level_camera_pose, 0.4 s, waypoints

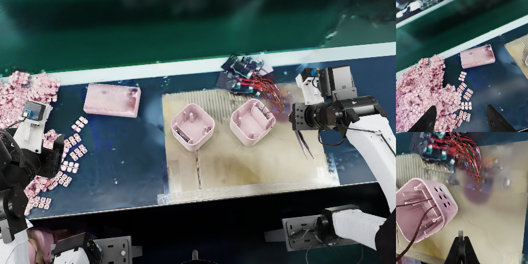R 251 841 315, -30 91 28, 95 27 12, 7. L -317 679 215, 0 68 73, 95 23 -22, 62. Camera 958, 0 95 31, 100 0 0
R563710329470591528595527512007 L421670304500568573595523478062

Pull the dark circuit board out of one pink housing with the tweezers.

R546700326447584515585550517003 L429670304510553584586538466054
